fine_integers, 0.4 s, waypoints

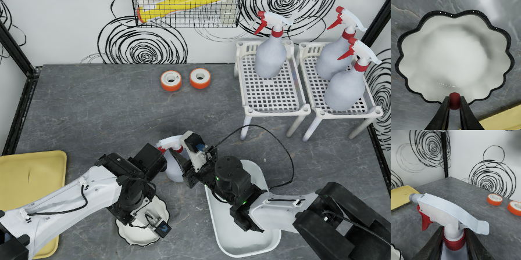R 351 36 153, 68 71 -16, 72 -69 -1, 32. L 224 150 67, 5 9 -99, -76 65 2, 15. Camera 6 1 845, 50 -1 -87, -2 -100 0
35119,3555,15257,-19026,-8054,-16167,3191,22399,14987,6658,-12804,27765,1004,1508

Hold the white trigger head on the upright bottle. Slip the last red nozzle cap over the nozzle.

35119,3555,15259,-19011,-8069,-16153,2538,22495,14921,7457,-12790,27708,783,762
